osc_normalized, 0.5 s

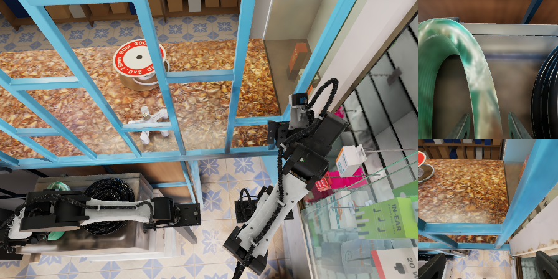R 191 -210 338, 84 1 -54, 2 -100 1, 94. L 67 608 -24, 63 -1 -77, 1 -100 2, 42. Camera -163 27 933, 46 -1 -89, -6 -100 -2

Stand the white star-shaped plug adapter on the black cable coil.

[0.000, 0.000, 0.000, 0.000, 0.000, 0.000, -1.00, 0.096, -0.219, 0.590, -0.020, 0.077, -0.017, 0.09]
